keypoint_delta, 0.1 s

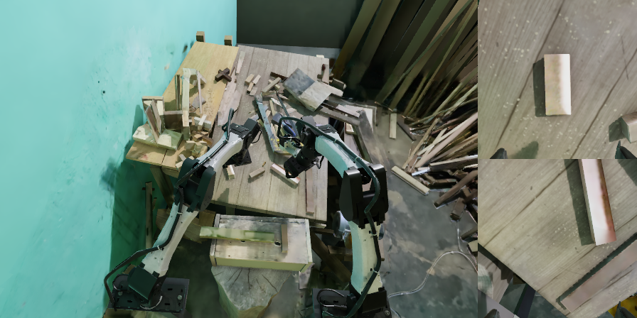R 222 900 564, -15 98 10, 79 6 61, 70. L -10 954 630, -14 97 22, 96 7 28, 66. Camera 1076, 1 83 56, 100 -1 0

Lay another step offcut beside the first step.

R512520528495498487486499512 L500500500504500501496499499
